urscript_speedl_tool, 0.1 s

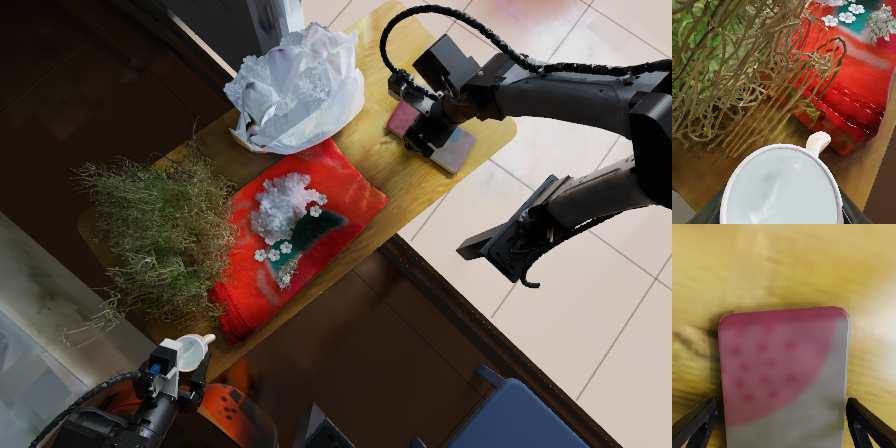R 171 778 321, -20 97 14, 59 0 81, 93. L -255 762 -101, 22 64 74, 96 0 -28, 60. Camera 795, 0 99 16, 100 0 0

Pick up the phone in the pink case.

speedl(in_tool([-0.001, -0.007, 0.002, 0.02, 0.00, -0.03]), a=5) # right
rq_move(24) # right
speedl(in_tool([0.000, 0.000, 0.000, 0.00, 0.00, 0.00]), a=5) # left
rq_move(120) # left
